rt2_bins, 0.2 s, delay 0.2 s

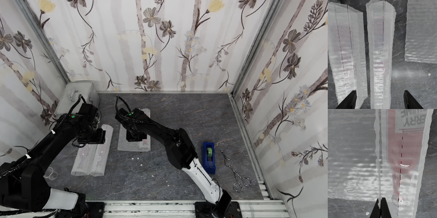R 333 72 62, 16 0 -99, 6 -100 1, 3. L 284 268 134, 21 0 -98, 1 -100 0, 68. Camera -125 -56 883, 63 -1 -77, 0 -100 1

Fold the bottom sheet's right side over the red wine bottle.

0 128 128 128 129 129 128 254 128 128 128 128 128 128 75
